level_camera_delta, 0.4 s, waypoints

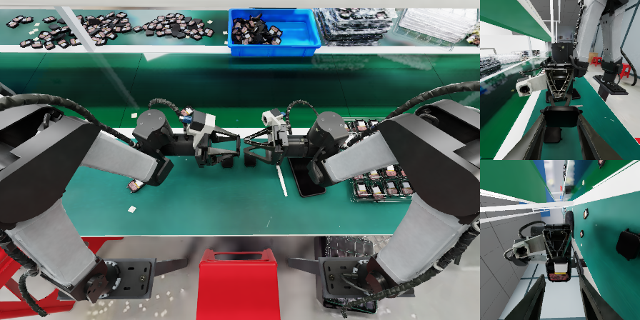R 24 434 242, -100 1 1, 1 100 -5, 47. L -11 428 240, 100 1 0, 0 -2 -100, 44. Camera 562, 1 91 42, 100 -1 0

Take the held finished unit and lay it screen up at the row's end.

R545497489504516482501 L491510500500500518456
